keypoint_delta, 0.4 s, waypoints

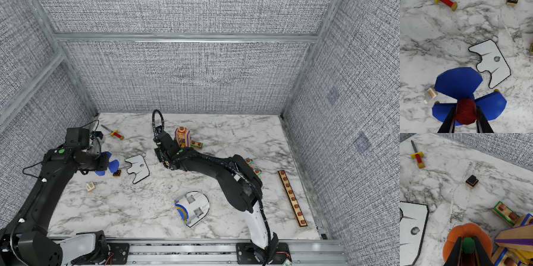R -163 751 541, -37 60 71, 87 -4 49, 14. L -383 692 416, 0 89 47, 100 0 0, 24. Camera 869, 0 77 64, 100 -1 0

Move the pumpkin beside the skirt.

R455518527497472518472475504 L500500500476500500524500500
